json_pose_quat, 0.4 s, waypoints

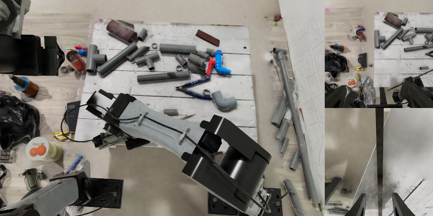R 176 91 17, 1 -2 -100, 92 38 0, 40. L 275 268 306, 47 -2 -88, 0 -100 2, 92. Camera 55 0 721, 28 3 -96, 5 -100 -1
{"right": {"position": [0.176, 0.091, 0.017], "rotation": [0.008, 0.555, 0.832, -0.006], "gripper": 0.040}, "left": {"position": [0.275, 0.268, 0.306], "rotation": [0.012, 0.971, 0.001, 0.241], "gripper": 0.092}}

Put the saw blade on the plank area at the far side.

{"right": {"position": [0.173, 0.090, 0.004], "rotation": [0.006, 0.549, 0.836, -0.010]}}
